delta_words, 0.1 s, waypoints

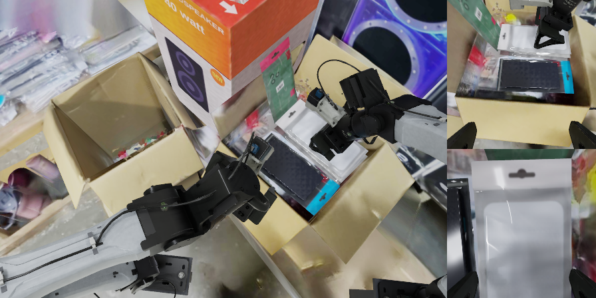R 232 723 343, -26 92 28, 72 0 70, 92. L 36 600 194, 49 68 54, 75 -2 -66, 92. Camera 1200, -3 92 39, 100 3 0

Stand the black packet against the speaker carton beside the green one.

R right 20 up 60 near 30 tipaway 6 tipleft 5 open 1 L right 15 down 5 away 20 tipnear 5 ccw 18 tipright 5
